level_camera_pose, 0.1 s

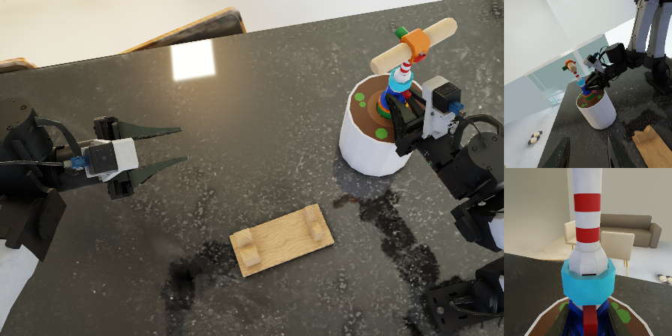R 194 641 391, -46 -1 89, 89 0 46, 30. L -140 495 241, 97 10 23, 16 44 -88, 35. Camera 844, -8 92 38, 100 8 0
R548660348454499589589500546030 L465624310597510523516544412035

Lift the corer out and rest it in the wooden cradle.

R549651347454490588589499546000 L465624310597510523516544412036
